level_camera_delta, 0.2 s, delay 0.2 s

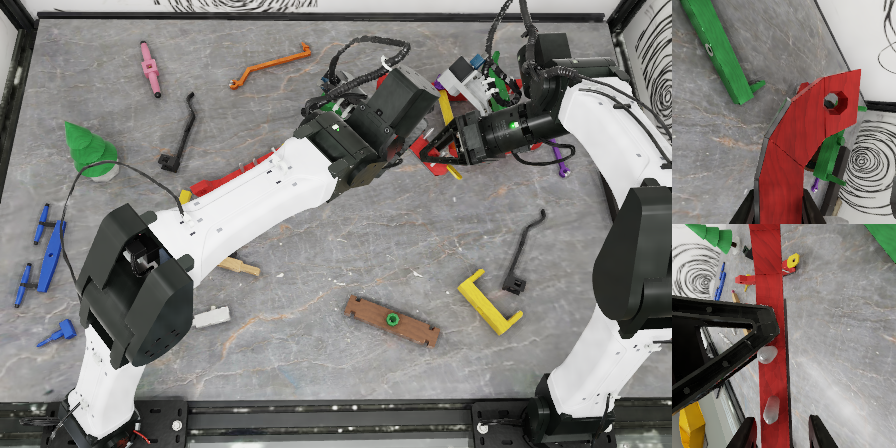R 150 698 377, -81 58 -2, 52 75 40, 33. L 102 690 418, 33 72 61, 60 -66 45, 26. Camera 853, 2 93 36, 100 -2 0

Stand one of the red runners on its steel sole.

R500496501504500500490 L500500500500500500489
